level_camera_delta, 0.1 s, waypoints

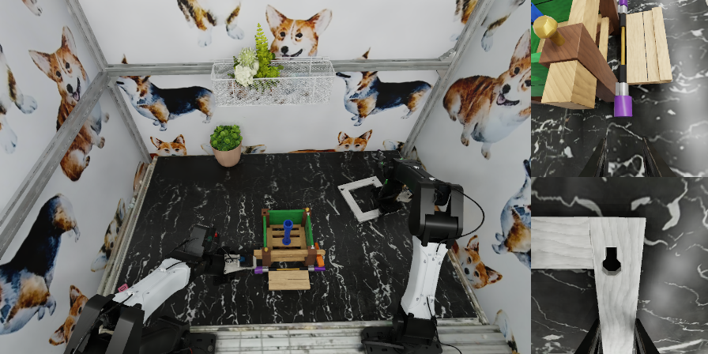R 415 876 564, 0 100 0, 29 0 -96, 30. L -79 822 327, 69 70 18, 4 21 -98, 32. Camera 891, -1 76 64, 100 1 0

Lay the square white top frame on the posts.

R500464500500500500470 L500500499500500500499
